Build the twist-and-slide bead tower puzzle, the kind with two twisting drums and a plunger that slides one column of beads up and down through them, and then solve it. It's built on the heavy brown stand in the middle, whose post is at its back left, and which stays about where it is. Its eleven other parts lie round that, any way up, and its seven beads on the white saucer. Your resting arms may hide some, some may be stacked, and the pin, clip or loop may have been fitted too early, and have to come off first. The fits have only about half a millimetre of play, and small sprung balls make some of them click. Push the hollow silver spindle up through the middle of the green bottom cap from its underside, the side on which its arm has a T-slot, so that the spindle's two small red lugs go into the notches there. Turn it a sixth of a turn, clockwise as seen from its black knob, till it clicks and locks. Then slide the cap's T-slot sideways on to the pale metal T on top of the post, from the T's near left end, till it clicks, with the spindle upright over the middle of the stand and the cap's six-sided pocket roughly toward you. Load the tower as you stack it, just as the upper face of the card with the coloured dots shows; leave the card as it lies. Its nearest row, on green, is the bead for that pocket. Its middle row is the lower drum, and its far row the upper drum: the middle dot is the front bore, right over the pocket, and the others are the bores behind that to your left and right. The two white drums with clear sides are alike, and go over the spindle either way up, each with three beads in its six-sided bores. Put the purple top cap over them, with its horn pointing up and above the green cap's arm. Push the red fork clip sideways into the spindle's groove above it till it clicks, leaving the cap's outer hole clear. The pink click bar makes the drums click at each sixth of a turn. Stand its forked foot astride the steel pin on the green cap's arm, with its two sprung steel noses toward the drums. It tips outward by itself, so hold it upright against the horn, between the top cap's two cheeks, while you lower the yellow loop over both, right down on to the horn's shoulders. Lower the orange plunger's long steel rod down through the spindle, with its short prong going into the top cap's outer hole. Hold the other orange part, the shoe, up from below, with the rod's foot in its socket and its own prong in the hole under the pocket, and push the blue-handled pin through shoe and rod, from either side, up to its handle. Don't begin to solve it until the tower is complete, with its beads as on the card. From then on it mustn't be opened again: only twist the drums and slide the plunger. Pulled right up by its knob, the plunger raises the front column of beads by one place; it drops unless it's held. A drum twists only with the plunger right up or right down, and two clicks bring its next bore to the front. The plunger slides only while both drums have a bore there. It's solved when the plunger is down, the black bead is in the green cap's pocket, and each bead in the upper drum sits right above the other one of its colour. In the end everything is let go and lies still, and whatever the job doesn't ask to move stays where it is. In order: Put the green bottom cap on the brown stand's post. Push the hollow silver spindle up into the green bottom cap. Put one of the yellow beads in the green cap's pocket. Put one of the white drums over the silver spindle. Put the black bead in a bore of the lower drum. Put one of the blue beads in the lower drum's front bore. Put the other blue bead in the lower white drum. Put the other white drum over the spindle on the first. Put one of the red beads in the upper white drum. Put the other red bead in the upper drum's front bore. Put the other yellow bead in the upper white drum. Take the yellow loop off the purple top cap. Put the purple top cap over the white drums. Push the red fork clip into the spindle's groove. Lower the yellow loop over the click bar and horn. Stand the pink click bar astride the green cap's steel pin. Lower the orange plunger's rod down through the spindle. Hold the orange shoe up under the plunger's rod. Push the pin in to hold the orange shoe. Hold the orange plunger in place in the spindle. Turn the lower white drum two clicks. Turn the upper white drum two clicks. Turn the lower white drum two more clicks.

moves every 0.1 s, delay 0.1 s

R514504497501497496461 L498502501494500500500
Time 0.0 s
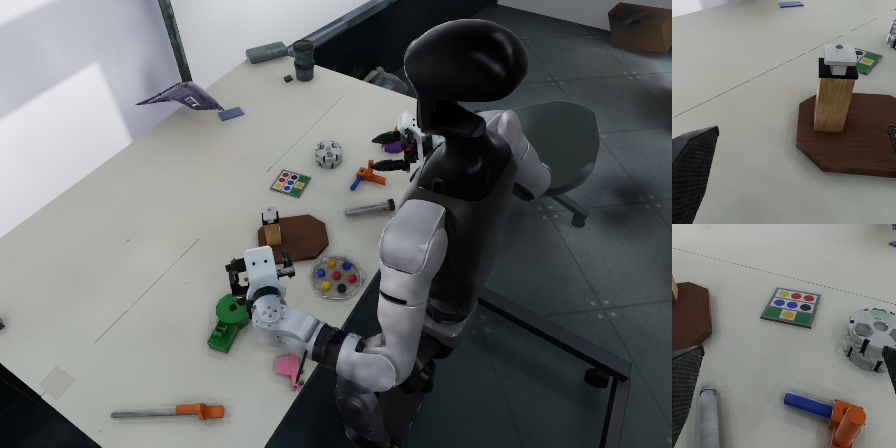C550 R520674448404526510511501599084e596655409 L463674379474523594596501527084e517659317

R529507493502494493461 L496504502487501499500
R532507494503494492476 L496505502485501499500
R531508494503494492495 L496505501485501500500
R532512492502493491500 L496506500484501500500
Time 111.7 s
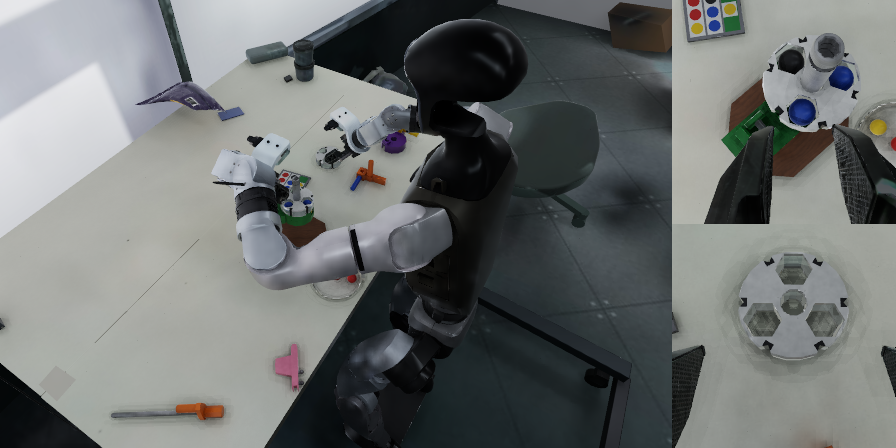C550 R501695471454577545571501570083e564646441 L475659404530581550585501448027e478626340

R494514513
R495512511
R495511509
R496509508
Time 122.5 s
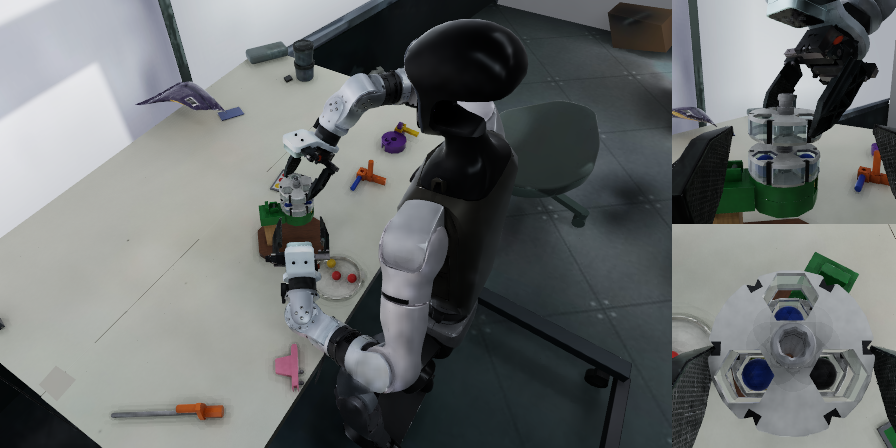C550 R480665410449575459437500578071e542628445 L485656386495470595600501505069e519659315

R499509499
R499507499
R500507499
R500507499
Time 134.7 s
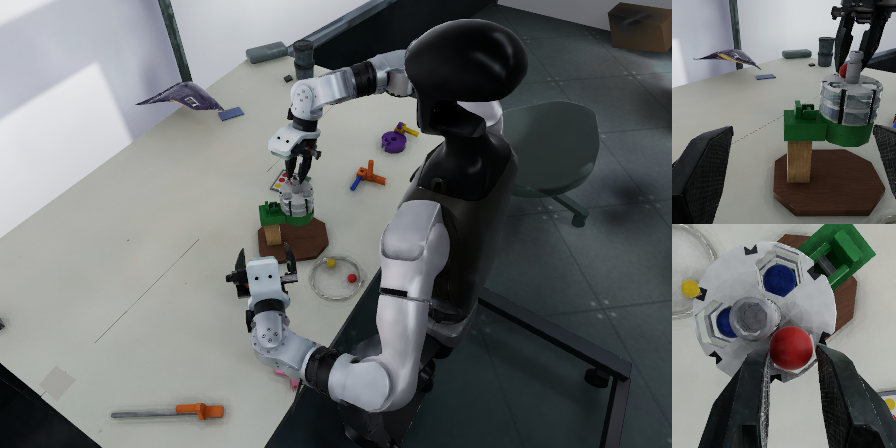C550 R479665415479591464415501552020e531616439 L470656370484497599599500516069e515645304

R498497501
R499497500500500501490
hold
R500499500500500500504
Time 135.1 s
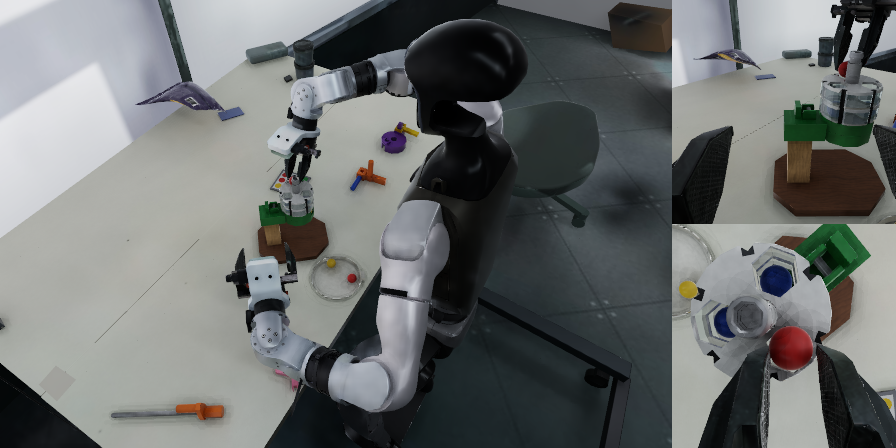C550 R478665415478591464415500552020e531616439 L470656370484497599599500516069e514645304

R500499501500500500514 L506500502495506502461
R501499502500500500508 L511499504490512505461
R501500502 L516500506487515506475
L517502508487516507494
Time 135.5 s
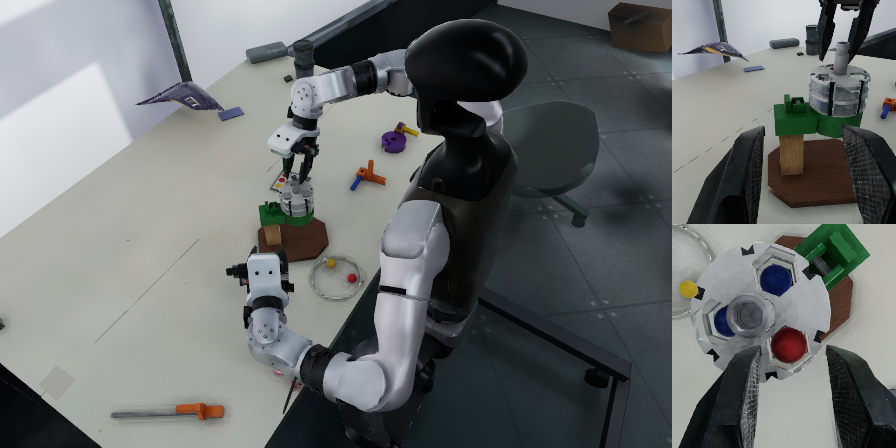C550 R478665415478591464415500552029e531616439 L471656370490502599599503510036e513643303

R502495502 L518504509487516508500
R503490503 L518506510486516508500
R504479506 L519509510486515508500
R506471508 L519510510487515508500
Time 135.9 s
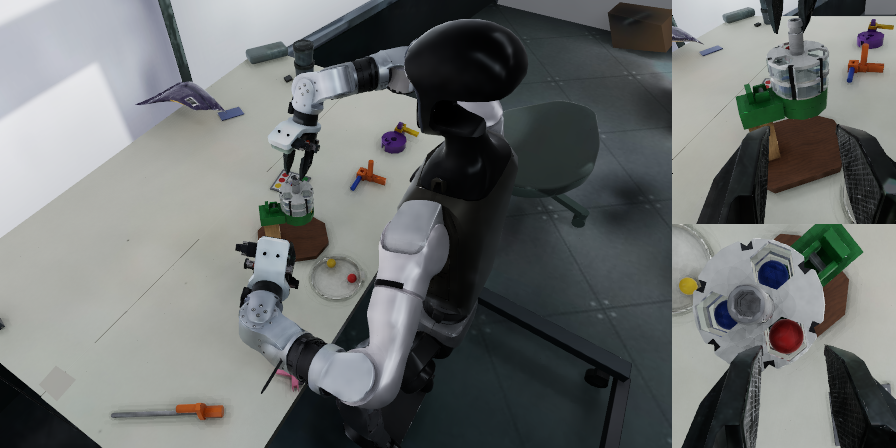C550 R479662417478591464414499552028e532614440 L478657373511521597598514486031e508637302

R510476520498501500500 L517510509489514507500
R513485530497501501500 L515510508490512507500
R513491534497500501500 L513510506490511506500
R516499533 L513511506491510506500
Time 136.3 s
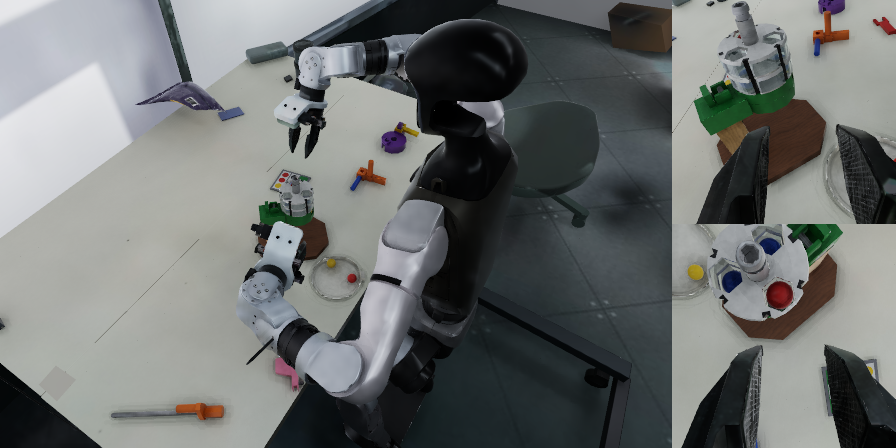C550 R481654423476590463415499553028e536610442 L483660376523533592593519470031e504635303

R520506534 L512511506491510506500
R523510533 L512511506491510506500
R524508532501499499500 L512511505491511506500
R526507531502499498500 L512512505491511506500
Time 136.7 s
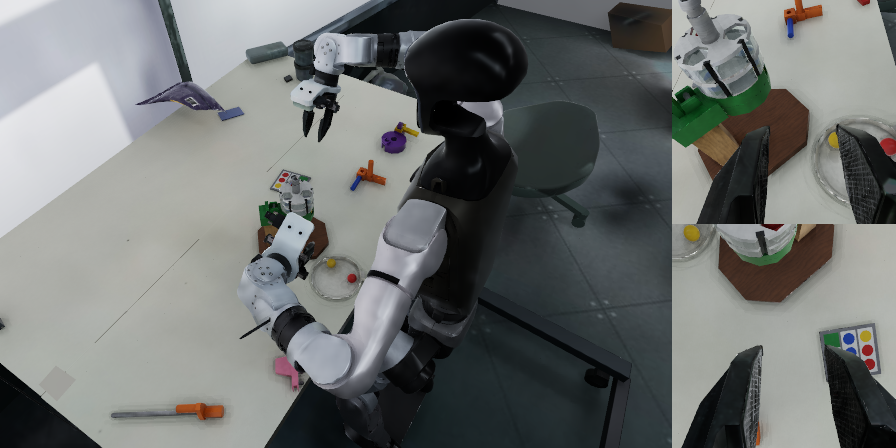C550 R488654435475589462415499553028e544611446 L487663379531544584587523456031e501634305

R527507531502499497500 L511513505491511506500
R518506519 L513515505490512508500
R508505508 L515517506489514509500
R503504501 L516519506489516509500
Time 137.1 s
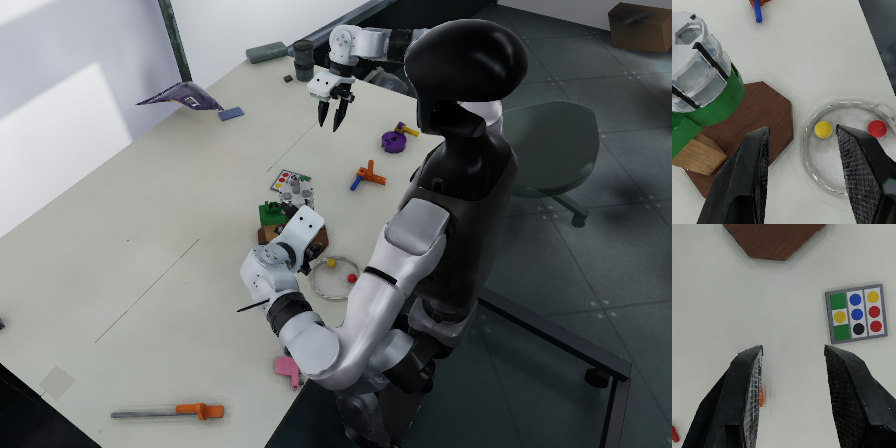C550 R496655446477590464415499552028e550612448 L491666381538555574578525442031e498634308

R503504501 L515520505488516509500
R503504501 L515521503488516509500
R503504501 L514521503488516510500
R502502501 L513521502488517510500
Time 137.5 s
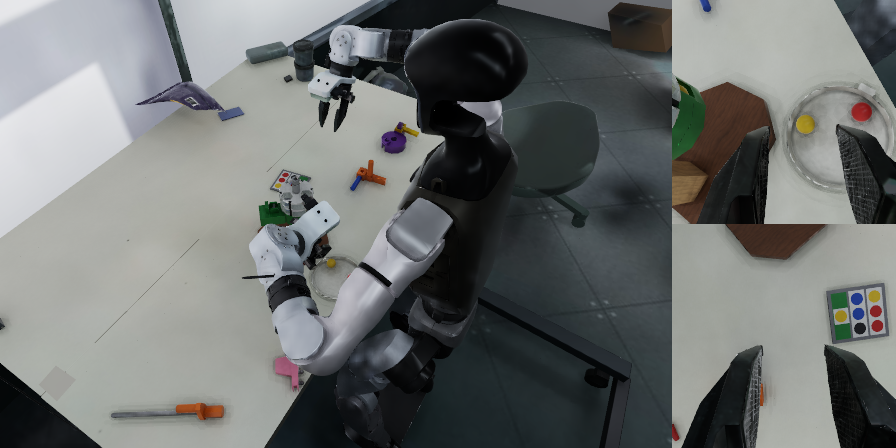C550 R496655446477591464415499552028e550612448 L497673383544570556559524423031e492637314

L512521501488517510500
Re500494499 L512521500489517510500
Re500493499 L511521499489517510500
L509520499489517510500
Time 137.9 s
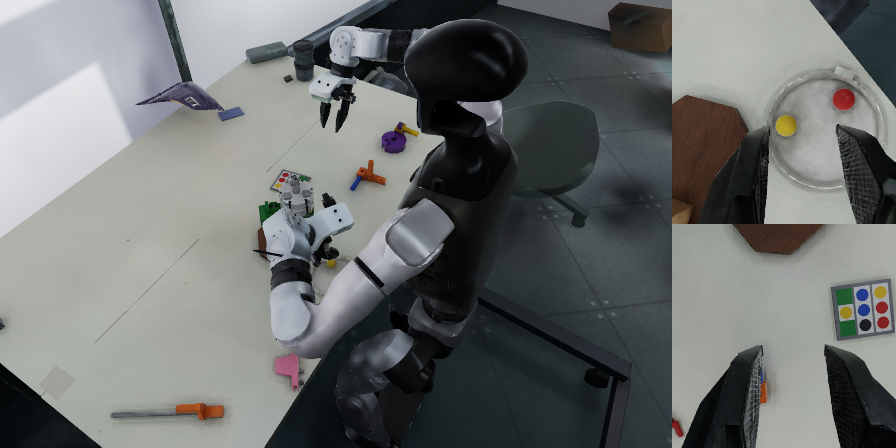C550 R497656446479591464415501552028e550611448 L501679384545580539541520411031e489640321

L508519498489517509500
L504514498492511506500
L503513497493510506500
L503512498494510506500e492495514
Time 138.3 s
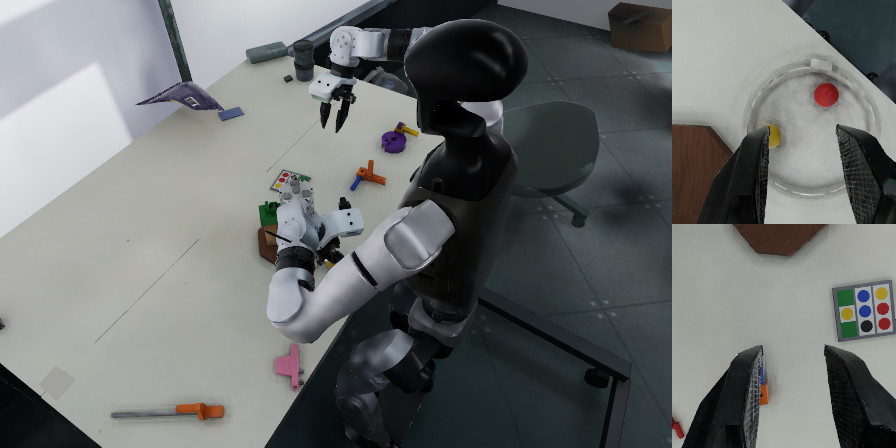C550 R497656446479591463415501552028e550611447 L505685383543588519521511403031e486642328

L503511499494511506500e491493516
L502508499496507504500
L503508498496506503500
L502507500497507504500
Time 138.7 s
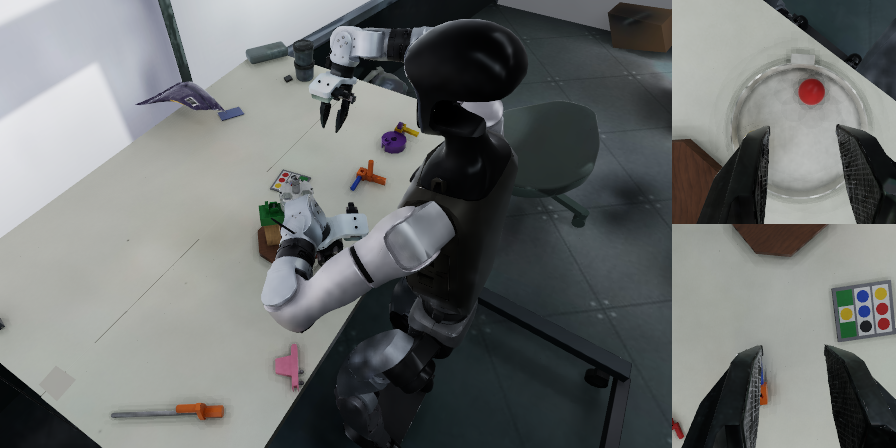C550 R497656446479591464415501552028e550610447 L506688382540591509510506401031e484640332

L501507500496508505500
L500507499496509505500e494494514
Re500494499 L500506499496507504500e493491513
Re500494499 L500505499498505502500
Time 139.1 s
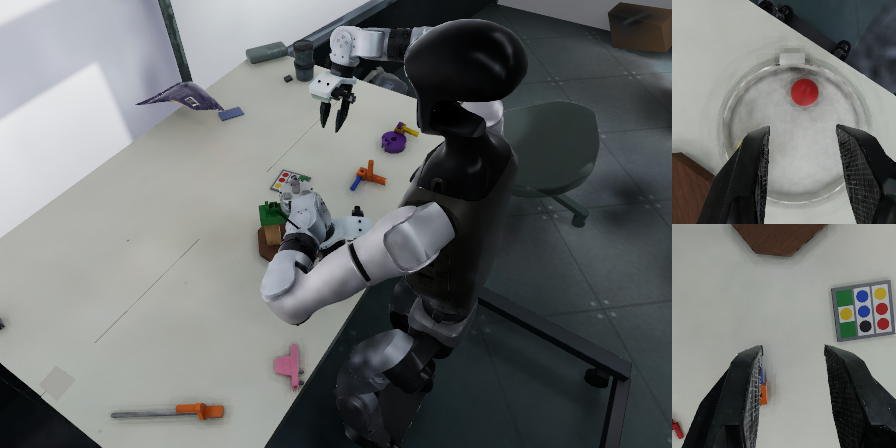C550 R497656446478591464415500552028e550610447 L506691381535594502501501400031e483640335

R501502500 L502503500
R501503500 L501500502
L500499503
L499499503
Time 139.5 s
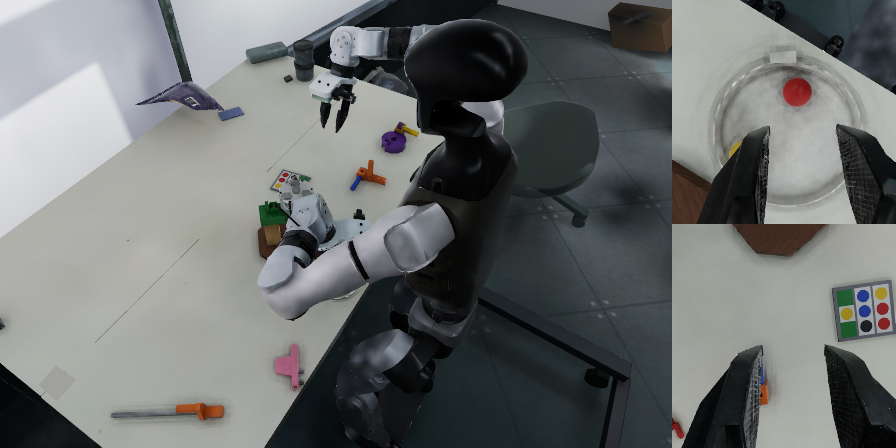C550 R497656446479591464415501552028e549609447 L507692380535594499498499400031e482639336

L499499503
L499499503
L500499502
hold
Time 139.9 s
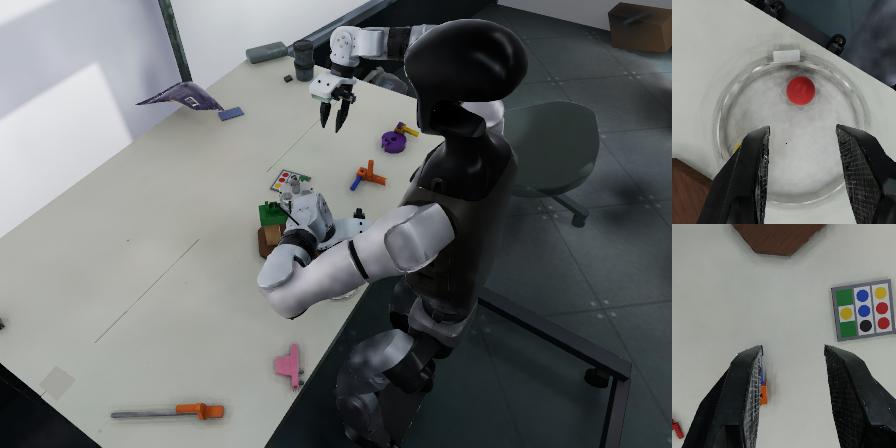C550 R497656446479591464415501552028e549609447 L506692381535594499498500400031e482639337

hold
hold
L504509500
L507517499
L507521498
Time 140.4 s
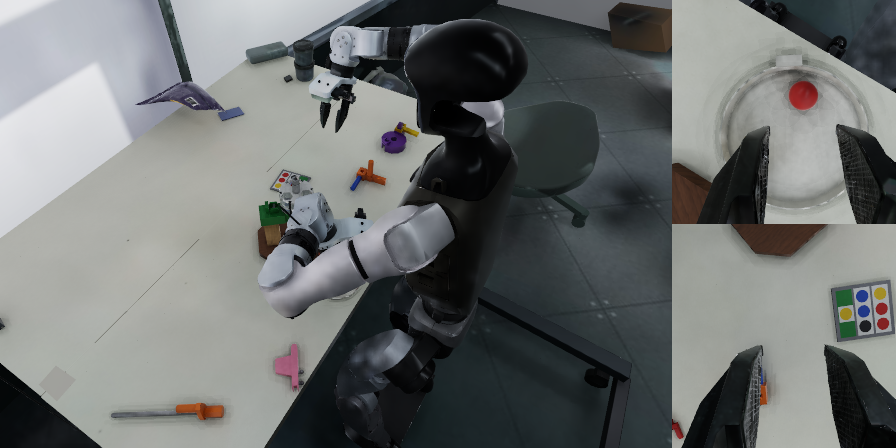C550 R497656446479591464415501552028e549609447 L507692381535594499497500400031e482639337

L504518497
L504515498
L503513498
L503511498
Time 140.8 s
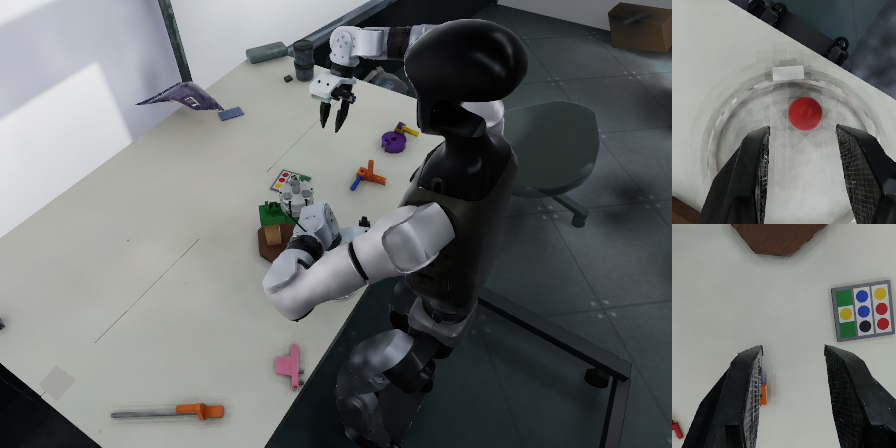C550 R497656446479591464415501552028e549609447 L510698381535594500498500400031e484642338

L502509498
L503509499
L503509499
L504509498
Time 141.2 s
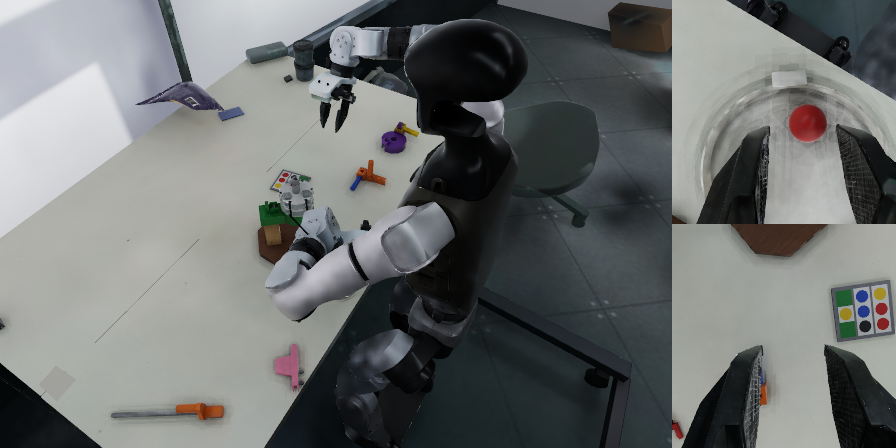C550 R497656446479591464415501552028e549609447 L510701381535594500498500400031e484644338

L502507498
L502504498
L501502498
L501502498
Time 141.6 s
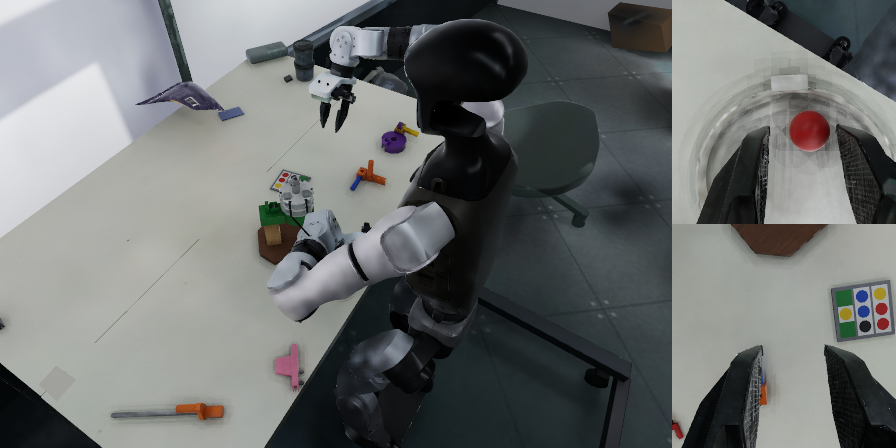C550 R497656446479591464415501552028e549609447 L511703381535594500498500400031e485644339

L502502498499500500481
L502502498499500500481
L501501498499500500489
L500501498500500500493
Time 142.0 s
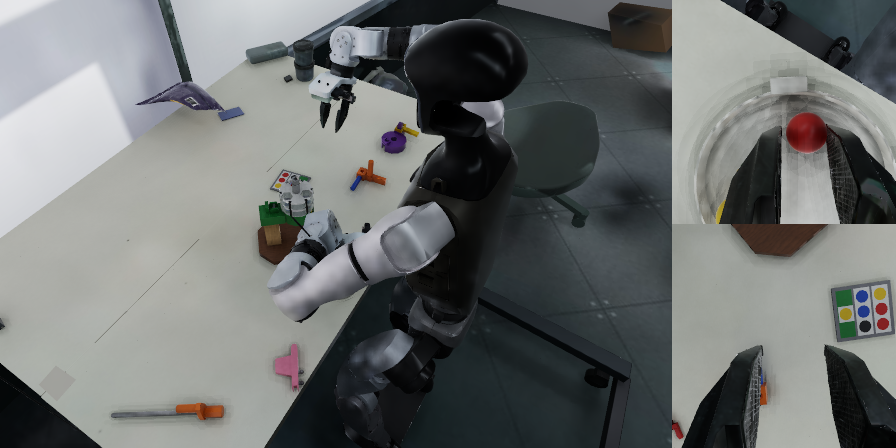C550 R497656446479591464415501552028e549609447 L511703381535594499498500400019e485645339

L501501499500500500493
L500501499500500500493
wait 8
L501484500499501499490
L501467501498503499490
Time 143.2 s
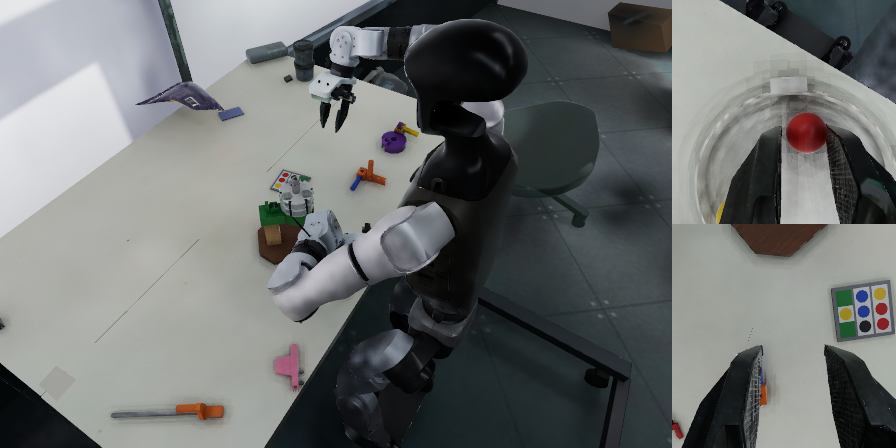C550 R497656446479591464415501552028e549609447 L511703381534594500497501400019e485645339

L500449509497510498490
L498443515497515498490
L494442517496517498490
L492442516496517498490e489462531
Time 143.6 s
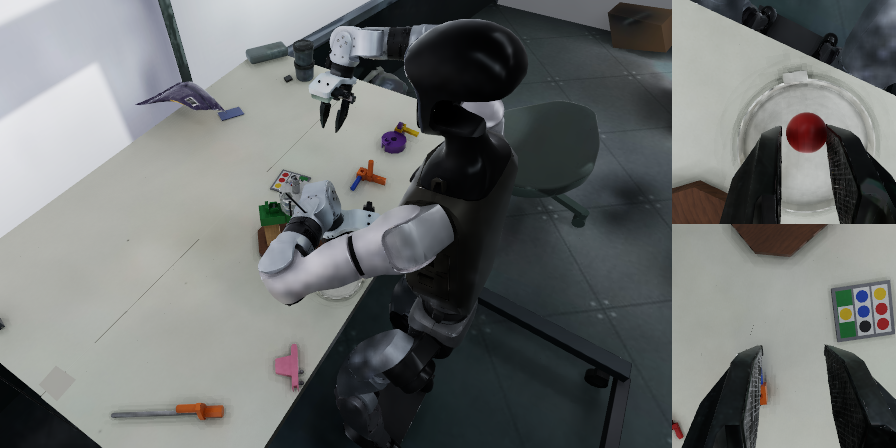C550 R497656446479591464415501552028e549609447 L510687384534594491485496401019e481637344

L486444518496515499490e491451530
L483446517496514500490
L479451518498511501490
L474454521500509503490
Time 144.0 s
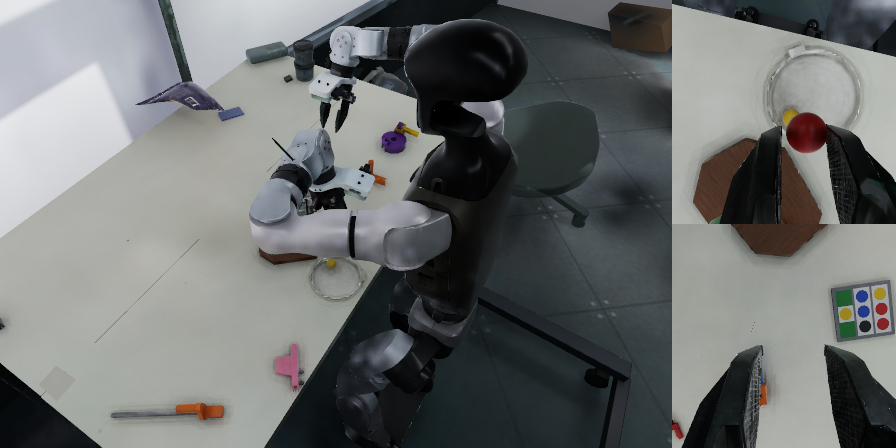C550 R497656446479591464415501552028e549609447 L505669390529594482468492406019e478623354

L471468525504505505490
L471480527507501506490
L473488525508499506490
L477493524509497507490
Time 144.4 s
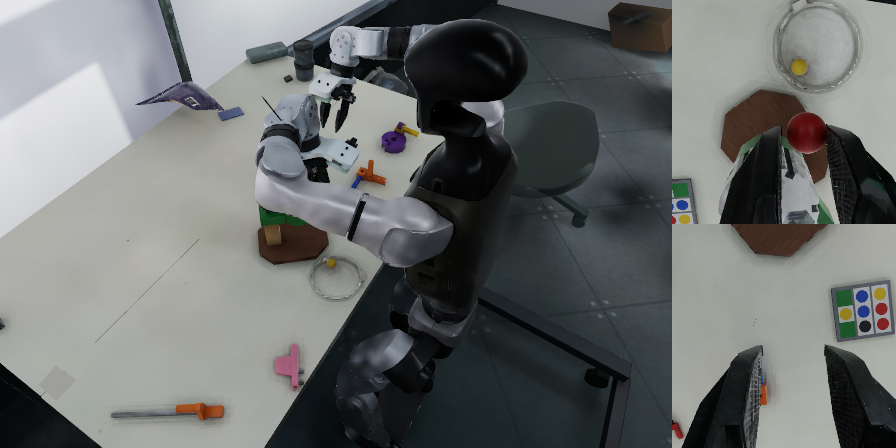C550 R497656446479591464415501552028e549609447 L494658398521596483460492409019e482609362

L482499522509497506490
L485503520509496506490e506491507
L489502515507497504490e506489506
L491502509504497502490
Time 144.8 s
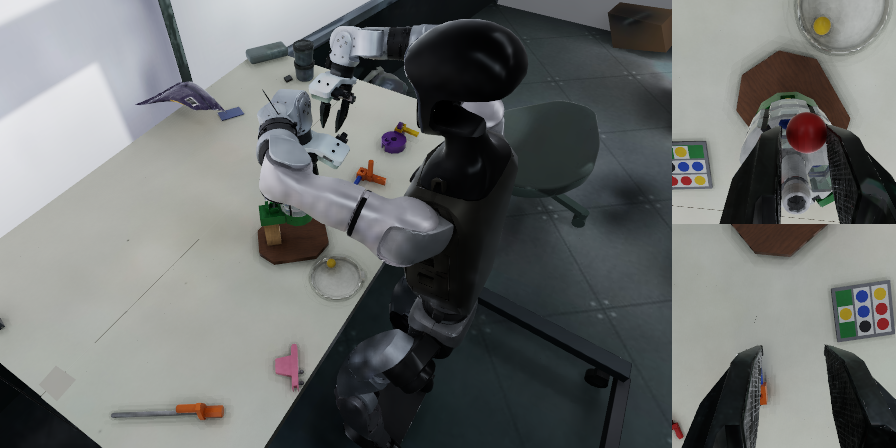C550 R497656446479591464415501552028e549609447 L489659404515598490462497408019e483609365

L493502507503498500490
L495499507503499501490
L496500505
L497502504
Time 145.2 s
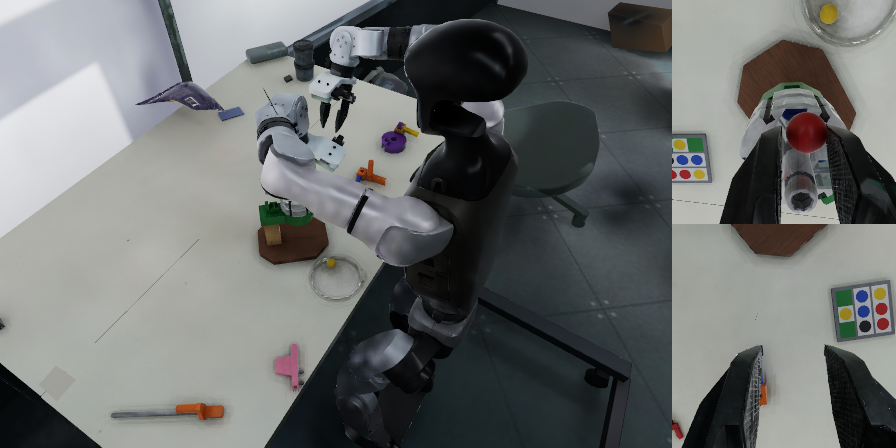C550 R497656446479591464415501552028e549609447 L487662405514599493463498407019e484608366

L498503504e503494504
L499503504e504494504
L499500504
L498498503
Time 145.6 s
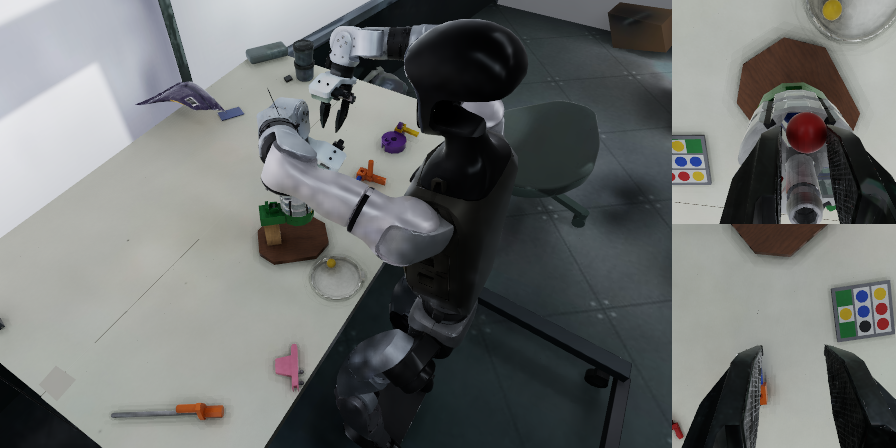C550 R497656446479591464415501552028e549609447 L487664405513599493463498407019e484607367

L498496503
L498495503
L499495503
L499495503
L499496504
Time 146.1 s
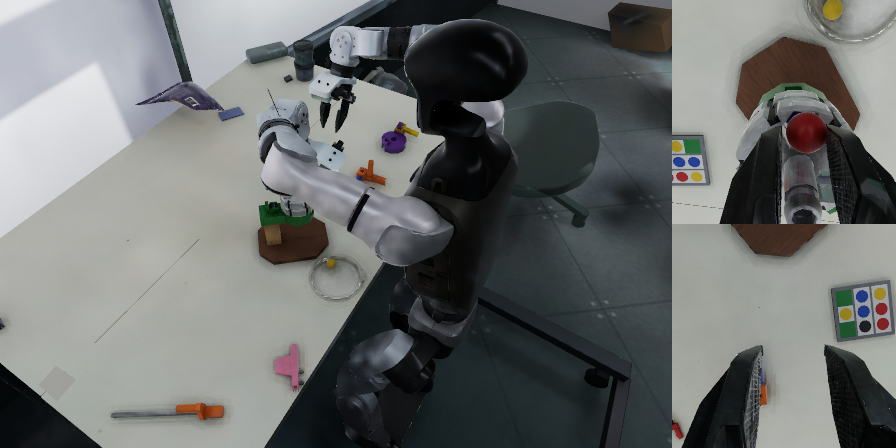C550 R497656446479591464415501552028e549609447 L487665405513599493463498407019e484607367

L499496503
L498497503
L499498502
hold
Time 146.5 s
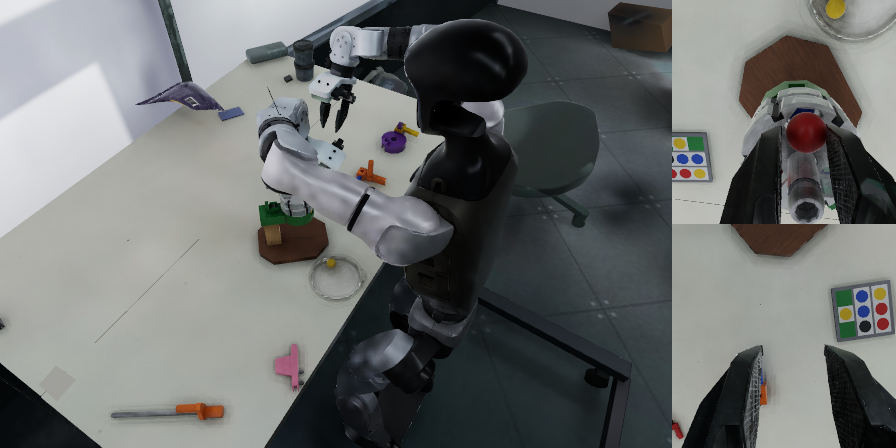C550 R497656446479591464415501552028e549609447 L487664406513599494463499407019e485607367

hold
hold
R501508503495505504500 L500499500500500500514
R501517506490509507500 L500500500500500500508
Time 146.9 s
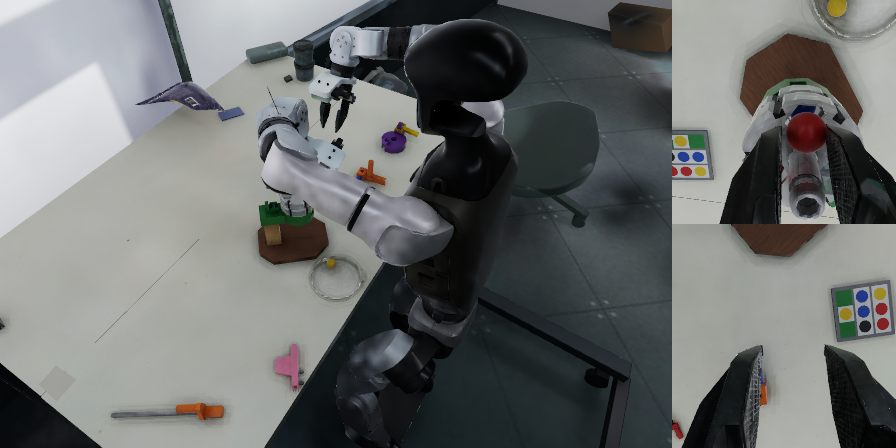C550 R497656446478590463415501553028e550609447 L487664406513599495464500407020e485607367

R503520508487513509500
R501516511488515510500
R504513515489518509500 L499488500
R506512517490519508500 L498476500
